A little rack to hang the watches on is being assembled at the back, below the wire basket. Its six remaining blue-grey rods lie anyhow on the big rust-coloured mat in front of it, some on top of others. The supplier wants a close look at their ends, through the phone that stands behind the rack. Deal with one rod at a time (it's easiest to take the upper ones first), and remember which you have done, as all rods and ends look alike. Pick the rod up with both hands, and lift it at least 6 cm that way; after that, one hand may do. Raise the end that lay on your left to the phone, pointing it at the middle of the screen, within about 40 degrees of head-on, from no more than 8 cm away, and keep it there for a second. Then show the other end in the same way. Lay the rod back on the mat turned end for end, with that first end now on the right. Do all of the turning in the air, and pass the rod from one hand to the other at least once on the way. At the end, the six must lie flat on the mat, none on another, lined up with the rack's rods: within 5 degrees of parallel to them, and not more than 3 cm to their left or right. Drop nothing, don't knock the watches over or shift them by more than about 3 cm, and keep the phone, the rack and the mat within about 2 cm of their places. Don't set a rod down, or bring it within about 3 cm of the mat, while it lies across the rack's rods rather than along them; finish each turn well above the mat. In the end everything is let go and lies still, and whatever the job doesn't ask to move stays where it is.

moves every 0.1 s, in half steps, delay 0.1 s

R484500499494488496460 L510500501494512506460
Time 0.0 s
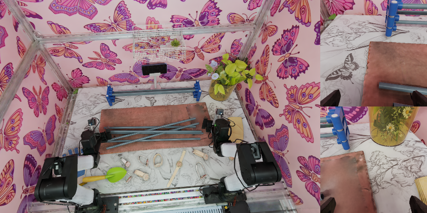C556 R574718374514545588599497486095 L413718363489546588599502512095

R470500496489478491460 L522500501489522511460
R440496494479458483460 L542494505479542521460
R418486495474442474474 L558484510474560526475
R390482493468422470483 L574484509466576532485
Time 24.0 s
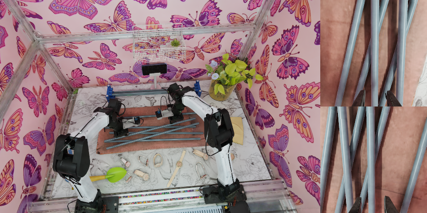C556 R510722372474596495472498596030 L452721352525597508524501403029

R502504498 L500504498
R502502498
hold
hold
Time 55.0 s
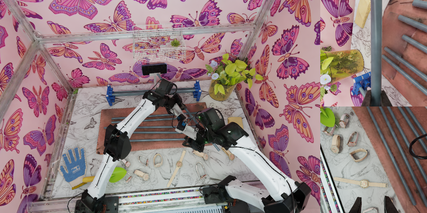C556 R523686325446582517535504594029 L529700377574565517440576473012

hold
hold
hold
hold
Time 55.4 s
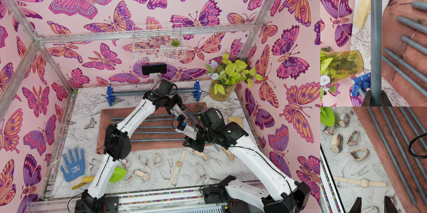C556 R523686325446583516535504594029 L529700376574565517440575473012

L498496500
L498494500
L498494502
L500492502
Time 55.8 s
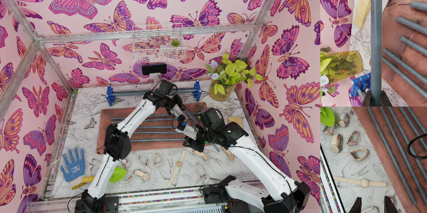C556 R523686325446583516535504594029 L529701376574565516440575473012

L500492502
L498492502
L500492502
L500492502
L500492502
L500494500
L498500500
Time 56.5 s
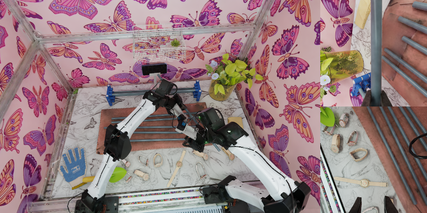C556 R523686325446583516535504594029 L530700376574565517441576473012

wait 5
R504500498 L486504493494490506490
R508500497 L473508484487482511490
R514500495502498498500 L450516467477464519490
R521504491 L433506454472450524490
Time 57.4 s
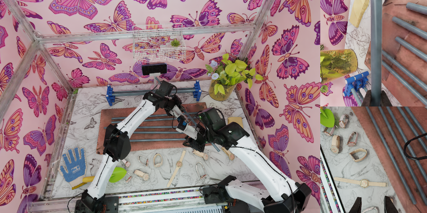C556 R524685325445582518536504593029 L526705373568571516438568462012

R525510492500494494500 L418500441468438524490
R529516492498492494500 L412500438466430524490
R528522496497490492500 L402524432461424522490
R526526500495488492500 L398546429455422519490
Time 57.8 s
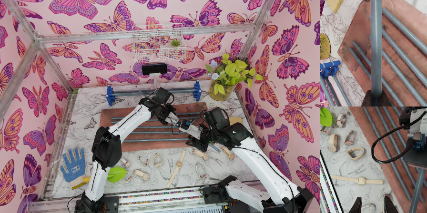C556 R528685326446582520536502593029 L513707360551584519445549433012

R520530507495488490500 L401566422449422517490
R513534513493486490500 L407568420449424513490
R509534523493486490500 L419566421453426509490
R506532530493486492500 L425562423456428505490
